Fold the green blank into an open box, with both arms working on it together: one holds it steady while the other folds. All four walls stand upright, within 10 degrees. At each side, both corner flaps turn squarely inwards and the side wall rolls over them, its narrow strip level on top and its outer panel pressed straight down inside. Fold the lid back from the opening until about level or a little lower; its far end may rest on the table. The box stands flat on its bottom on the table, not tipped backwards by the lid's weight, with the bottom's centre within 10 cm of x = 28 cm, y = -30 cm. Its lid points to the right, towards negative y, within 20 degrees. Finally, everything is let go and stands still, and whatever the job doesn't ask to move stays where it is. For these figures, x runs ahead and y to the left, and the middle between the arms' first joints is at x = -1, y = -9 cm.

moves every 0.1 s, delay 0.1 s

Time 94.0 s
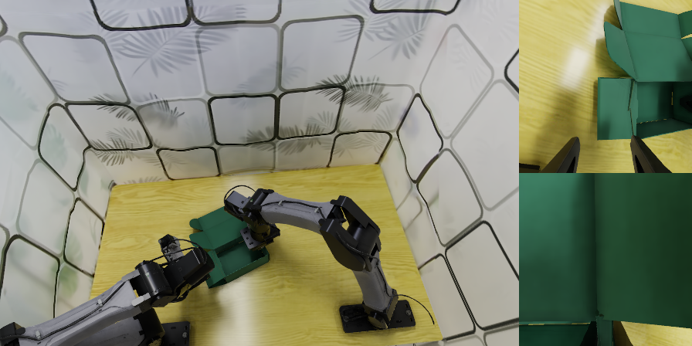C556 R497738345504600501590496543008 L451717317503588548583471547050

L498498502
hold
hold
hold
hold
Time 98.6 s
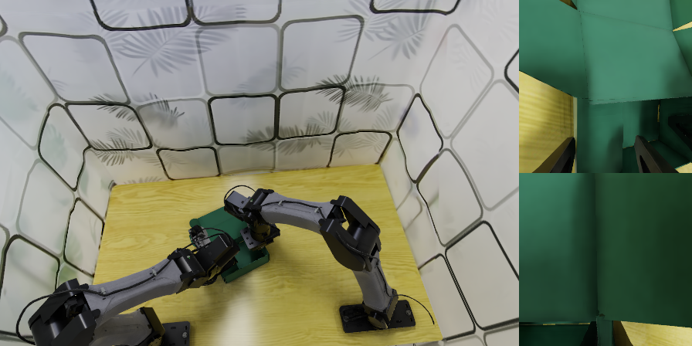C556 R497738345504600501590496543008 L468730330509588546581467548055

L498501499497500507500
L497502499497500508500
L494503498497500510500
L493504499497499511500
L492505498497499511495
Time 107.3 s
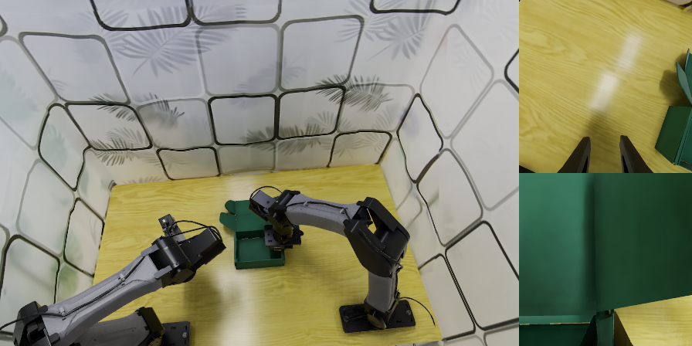C556 R516738342505600498600495497008 L444708326472582549586499551030

R529493499502531501500 L501503498
R526493500502531501500 L502501499
R524493501503530501500
R524493500502530501500
R524493500502530501500
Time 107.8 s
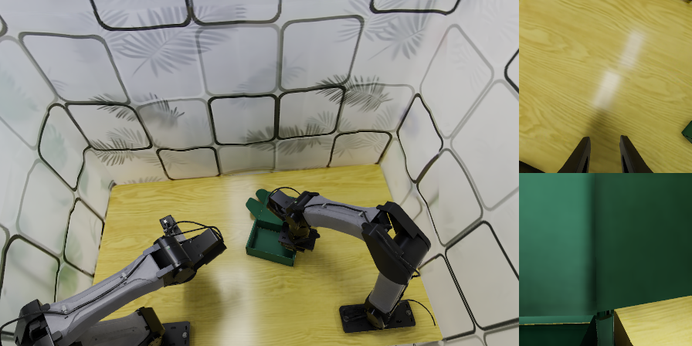C556 R527737340504600497593495463008 L444709326472583548586500551030

R523493501502530500500
R522494500502530500500
R522495500502530500500
R523495500502531500500
R522495502502531500500
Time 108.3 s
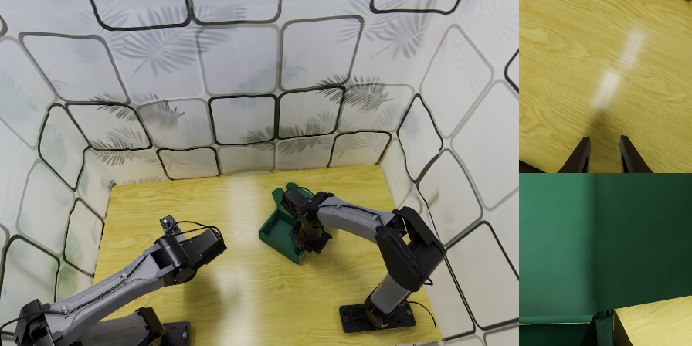C556 R535737340503600496576495436008 L444709326472583548586500551030

R521494503502530500500
R521495503502530500500
R521496503502530499500
R520496503501530499500
R520496504501530499500
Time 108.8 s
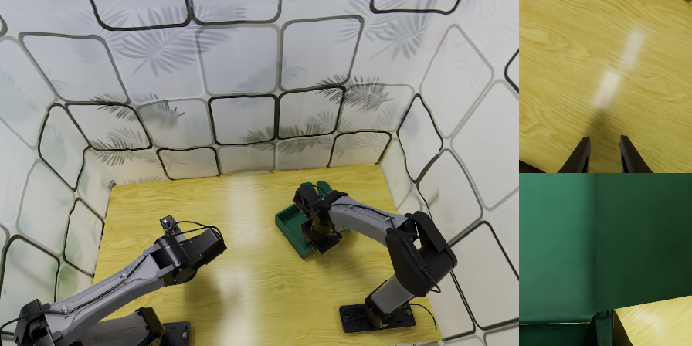C556 R542737341501600495546495412008 L444709326472583547586500551030

R520496505501529499500
R520496504501528499500
R516497504502524499500
R514499502501520499500
R510500501501514499500
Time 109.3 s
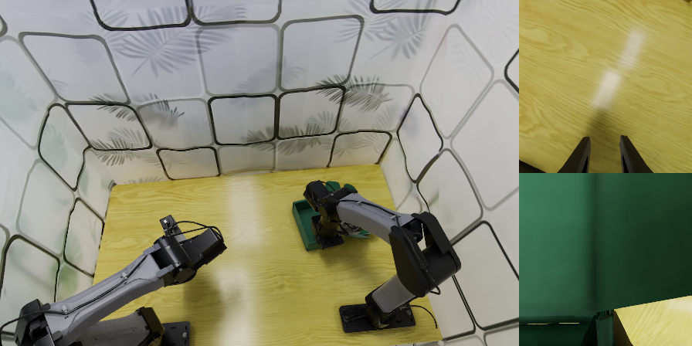C556 R547737343500600495518495402008 L444709326472583547586500551030

R508501500501509499500
R506500499501505499500
R506500498501504498500
R506499498501503498522
R507499497500503498522
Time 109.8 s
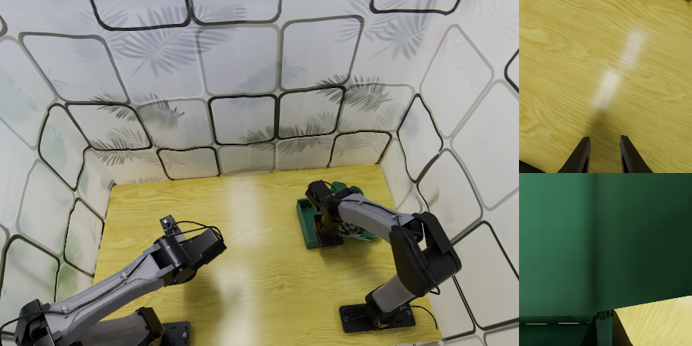C556 R547738343499600496513496401012 L444709326472583547586500551030

R507499497500503498514
R507499496500503498500
R507498497
R506497498
R505486499
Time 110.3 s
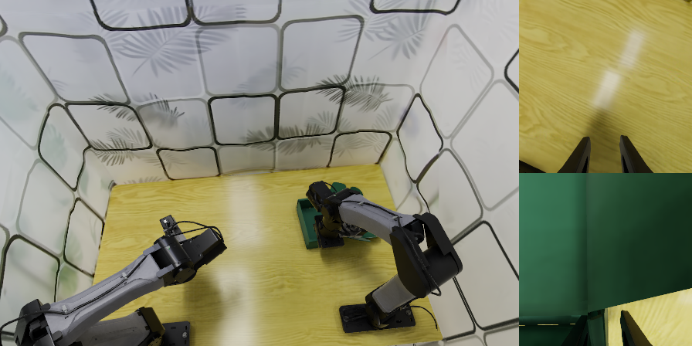C556 R548737343499600497510497401029 L444709326472583547586500551030

R504477498
R503466498
R501458501
R501453500
R503456496498499498500
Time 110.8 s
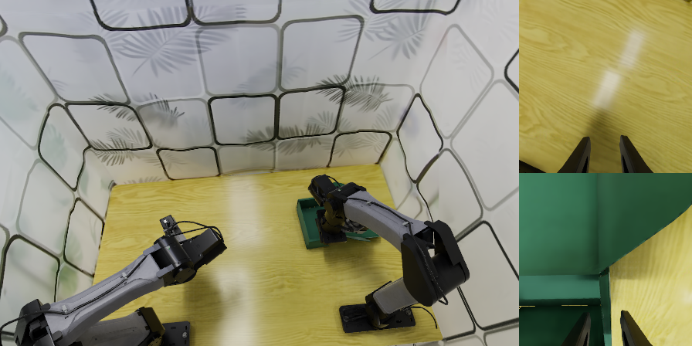C556 R548727344499600499509499400029 L444709326472583547586500551030

R504463493497499498500
R504469492496499498500
R504473493496499498500
R503475495497499498500
R502478496
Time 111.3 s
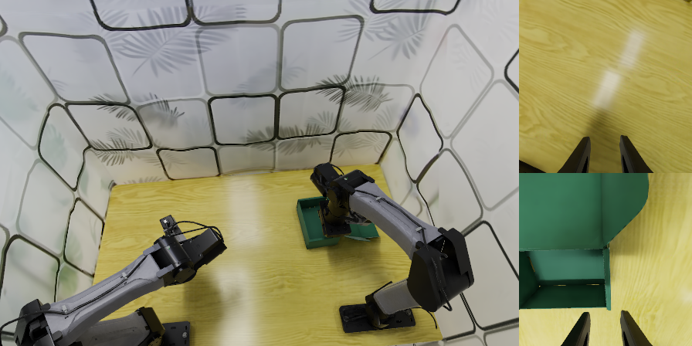C556 R548716344499600498509498400029 L444709326472583547586500551030

R502481496
R502483496
R501483497
R501483498
R500483499
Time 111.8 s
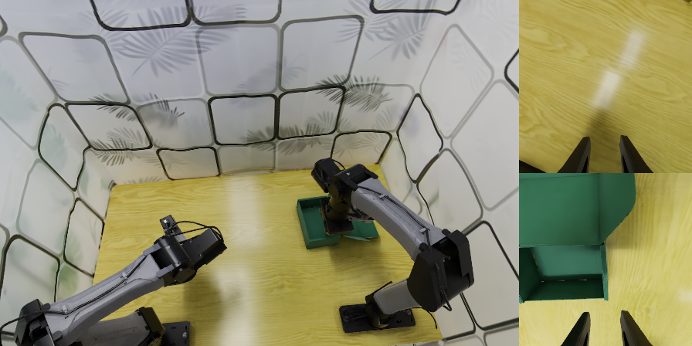C556 R549711343500600497509497400029 L444709326472583547586500551030

R500485499
R500489498
R500492498
R500493499
R500493500
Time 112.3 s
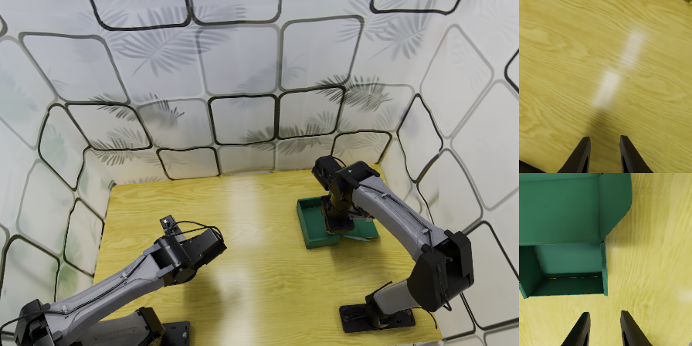C556 R549709343500600497509497400029 L444709326472583547586500551030

R500493500
R500494500
R500497499
hold
hold
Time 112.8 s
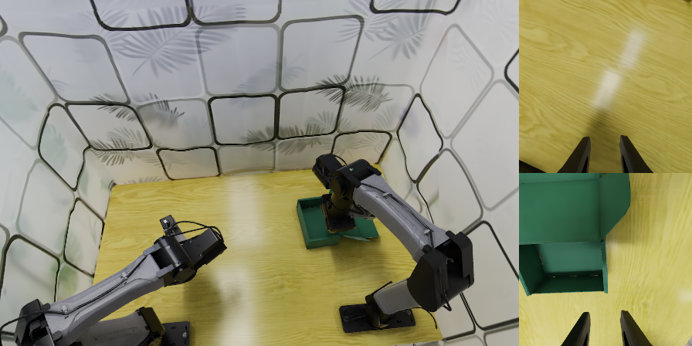C556 R549707343501600497509497400029 L444709326472583547586500551030

hold
hold
hold
R510503497505503502511
R520505494510506504511
R529508490515508506506
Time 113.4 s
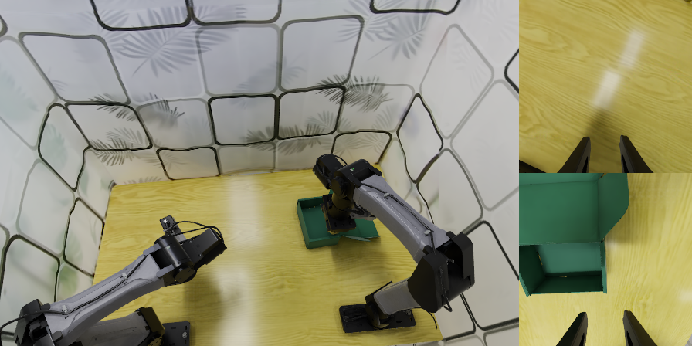C556 R551707341500600498507498400039 L444709326472583547586500551030

R532508492518509507500
R530509497520508508500
R528511500520507507500
R526511501520506508500
R524510501520504508500
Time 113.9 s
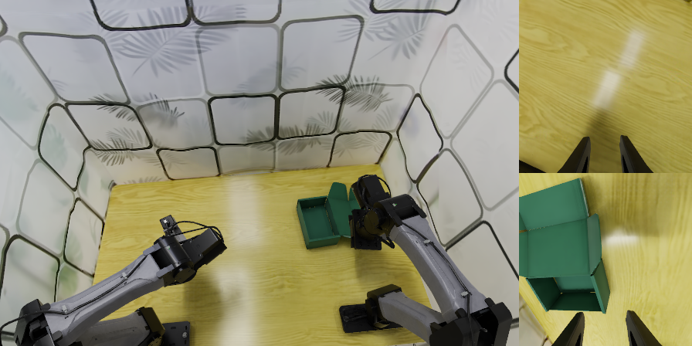C556 R567710334494598520490519402040 L444709326472583547586500551030

R520510504520503509500
R516511506520502509500
R506509509515498507500
R500510513514496506500
R497511516514495506500
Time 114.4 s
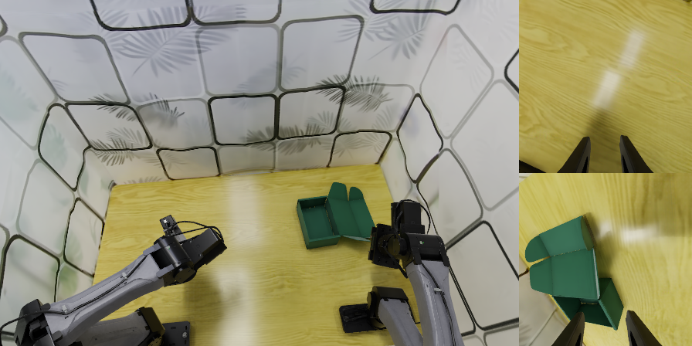C556 R576714331492593537478534409040 L444709326472583548586500551030

R499513516513497506500
R497510517512497504500
R495506519511496503500
R494506519509496502500
R494507518509496502500
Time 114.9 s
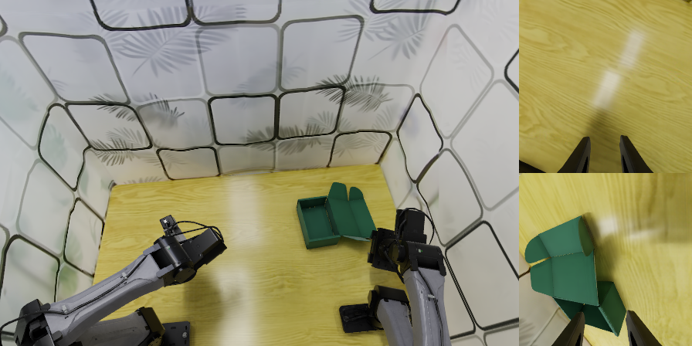C556 R577719332489590541476538411040 L444709326472583548586500551030

R495508518508497502500
R494508517508497503500
R494505516507497503500
R494503515507497503500
R494501513507497503500
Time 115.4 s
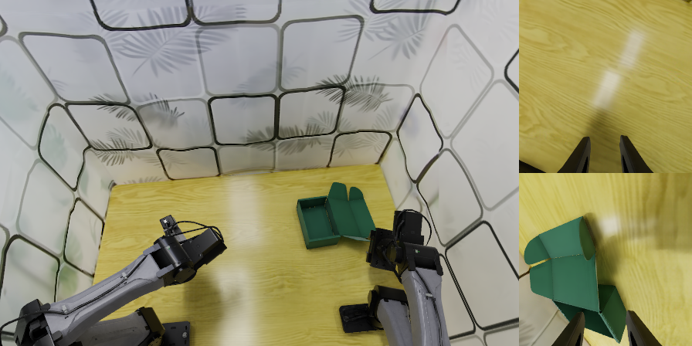C556 R577721334490590543476540411040 L444709326472583548586500551030

R494502512506497503500
R494502512506497503500
R494502512506497503500
R495500511505498502500
R497498510505498501500
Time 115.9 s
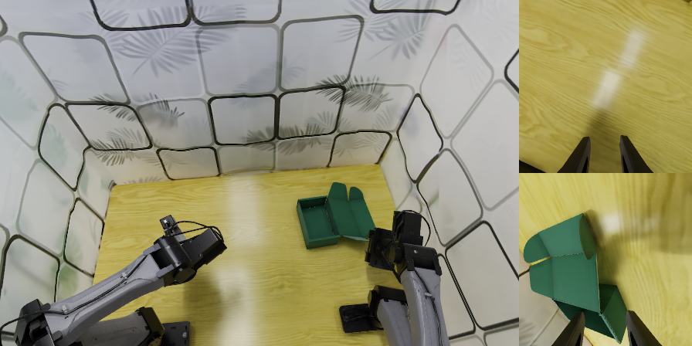C556 R576722335487588545477541412040 L444709326472583548586500551030

R499497507504499501500
R500499504
hold
hold
hold
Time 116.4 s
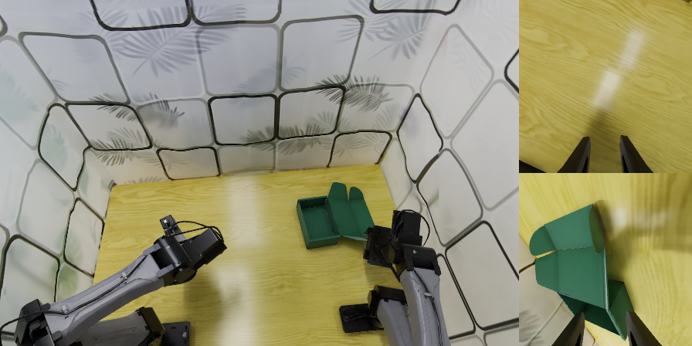C556 R575721338485586548478545413040 L444709326472583548586500551030

R501501499
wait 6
R500508503
R498516508
R498520512500500499495
R497517516501501499495
R499511518503502499492
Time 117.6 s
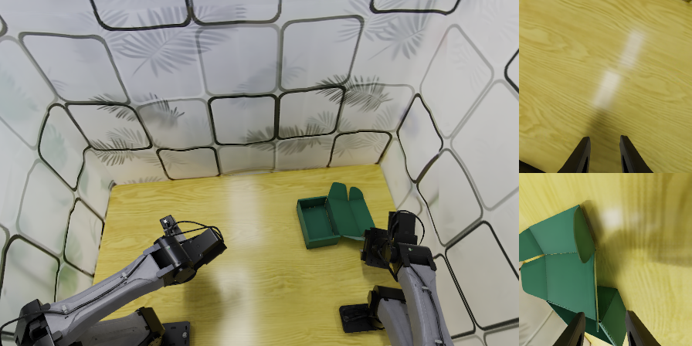C556 R574728338483588544479540411036 L444709326472583548586500551030

R501507517504503498492
R503503514505503498492
R502500511504502498492
R503498508503502498492
R502498506502502498492
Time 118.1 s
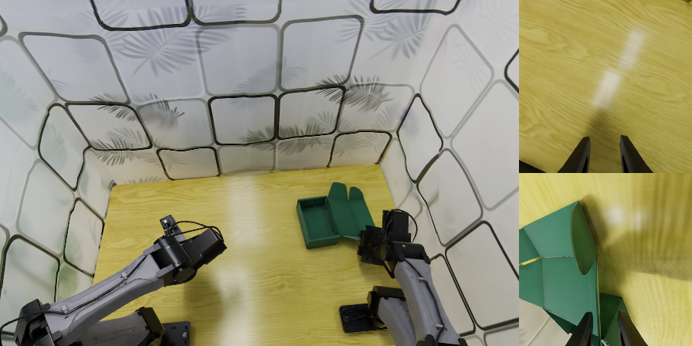C556 R573731342483587545478542412023 L444709326472583548586500551030

R502498504502502498492
R502498503502502498492
R502499503501502498493
R502499502501502499495
R502499501501501499495
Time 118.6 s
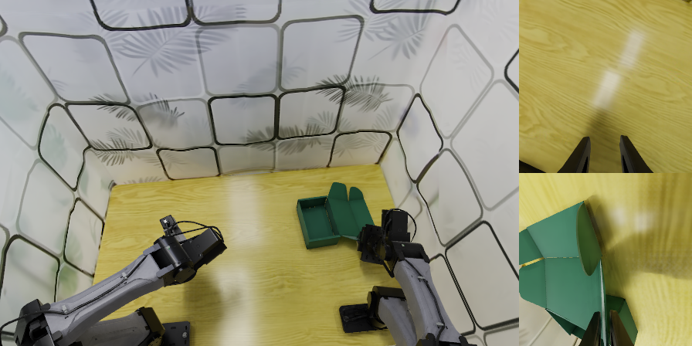C556 R573731343485587547478543412007 L444709326472583548586500551030

R501499501501501499495
hold
hold
hold
hold
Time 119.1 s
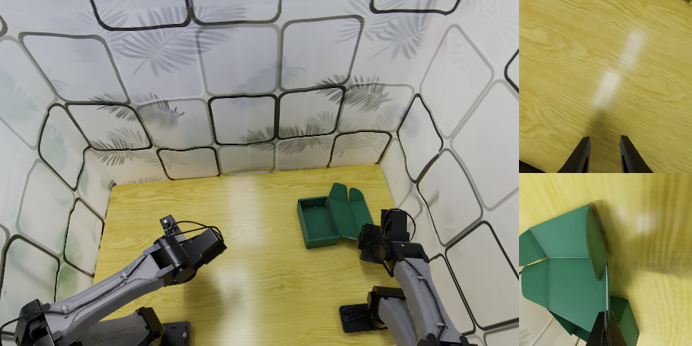C556 R573731343485587547477543413002 L444709326472583548586500551030

R501501499499500500506
R501501499
R502501499499501499500
R503501499
R505501499499501496500
R507501498499502495500
R508500498499502492500
R509499498499503490500
R509498497499503488500
R510497497499503487500
R511496497500503486500
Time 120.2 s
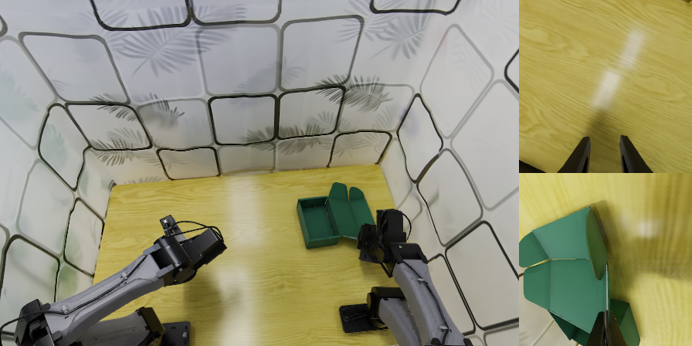C556 R574730343493587549481547414002 L444709326472583548586500551030

R510495497499503486500
R509494497499503487500
R509494496499503487500
R508494496499503487500
R507493496499503488500
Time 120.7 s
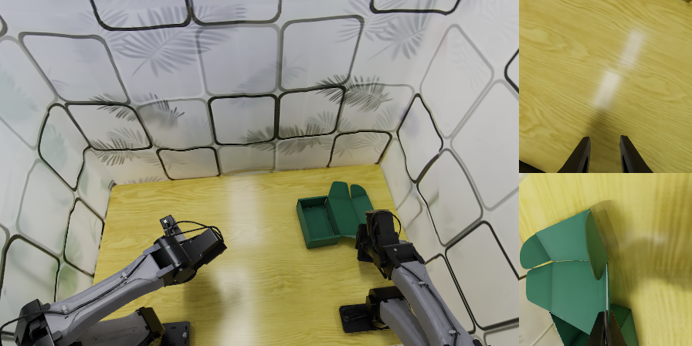C556 R575729344504585552486552416002 L444709326472583548586500551030

R506493496498502488500
R506493496498502489500
R504493496498502490500
R503493496498501491500
R502494496497501493500
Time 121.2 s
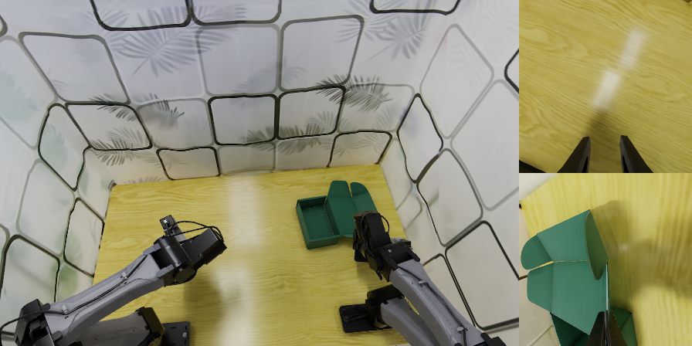C556 R574727344513583554493555417002 L444709326472583548586500551030

R501495496497501495500
R500495497497500497500
R499496497497500499500
R499497497497500500500
R499497497497500500500
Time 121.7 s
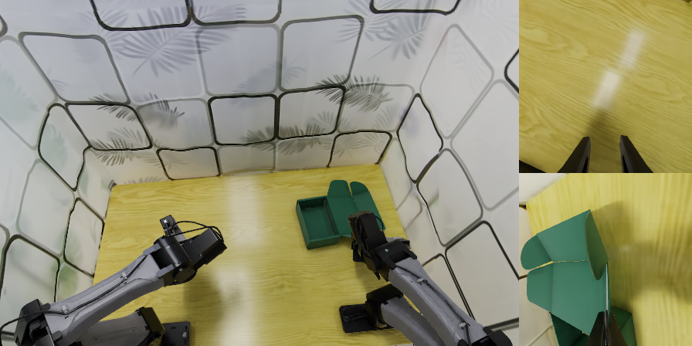C556 R574726344516582554494556417002 L444709326472583548586500551030

R499497497497499500500
R499497497497499500500
R499497497497499499533
R499497497497499500533
R499496498498499500519
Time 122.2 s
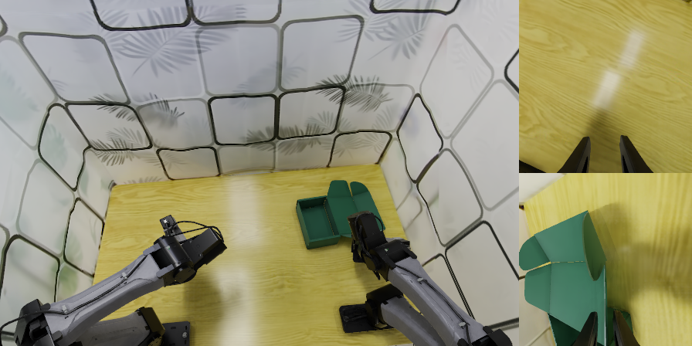C556 R574727343517584552495554416033 L444709326472583548586500551030

R499494500
R499496501
R499498501
hold
hold
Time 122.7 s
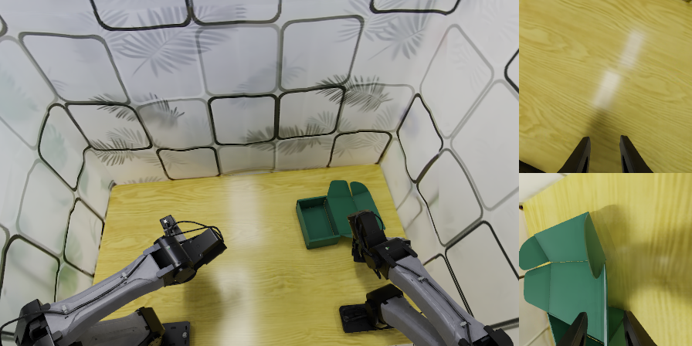C556 R574726343517584552495553416034 L444709326472583548586500551030

R497493496
R495487492
R494479486499499501500
R495474481499499501500
R498472477498498501500
R501473473496497501500
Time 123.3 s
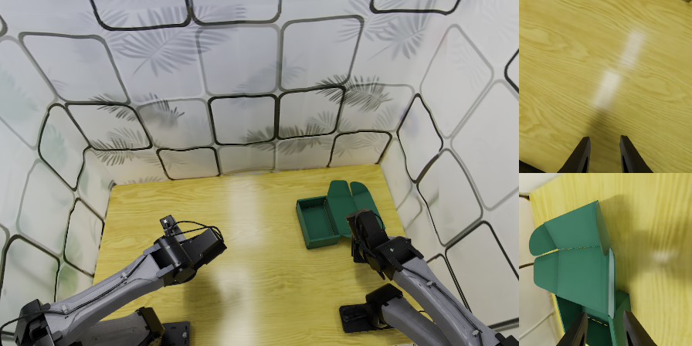C556 R570716339511584553498554416034 L444709326472583548586500551030

R504485479495499500500
R504497485495500499500
R503506489495500499500
R501506493496500500500
R500505496
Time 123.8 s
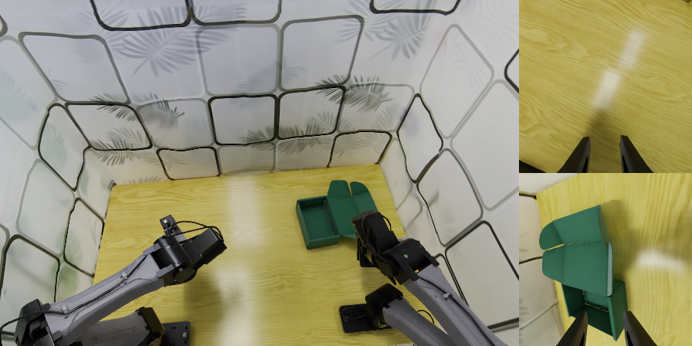C556 R571711335510585552499552415034 L444709326472583548586500551030

R499504497
R500503498
R500503499
R500502499
R500502499
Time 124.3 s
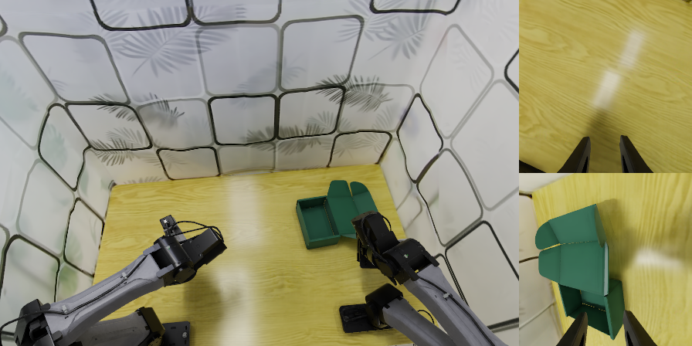C556 R571712334510586551498551414034 L444709326472583548586500551030

R500502499
R500502499
R500502499
R500502500
R501502500
R501502500
R501502500
R501502500
hold
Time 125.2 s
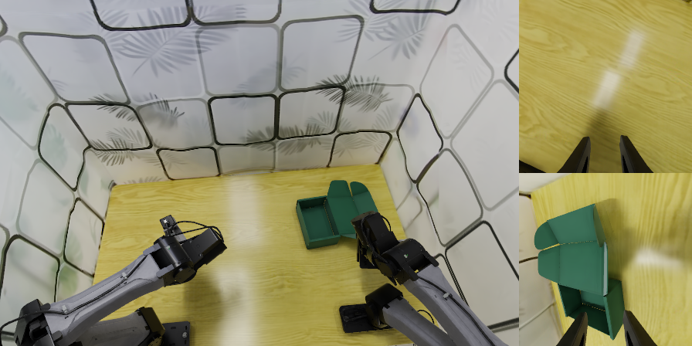C556 R571712334510586551498551414034 L444709326472583548586500551030

hold
hold
hold
hold
hold
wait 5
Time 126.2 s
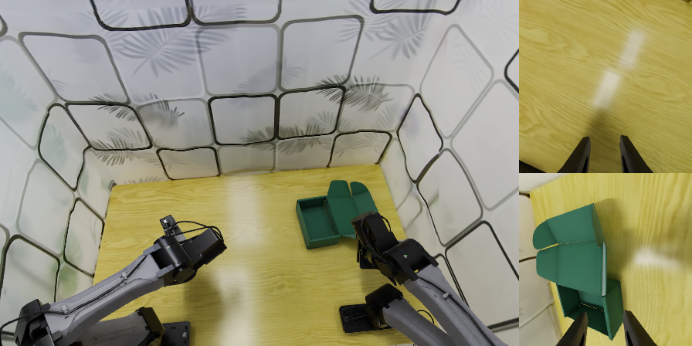C556 R571712334510586550499551414034 L444709326472583548586500551030

hold
hold
hold
hold
hold
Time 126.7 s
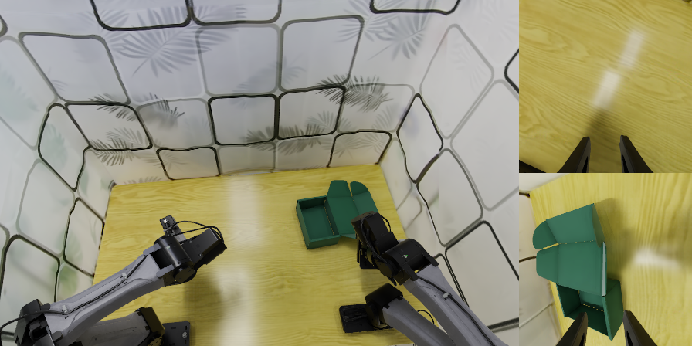C556 R571712334510586550499551414034 L444709326472583548586500551030

done
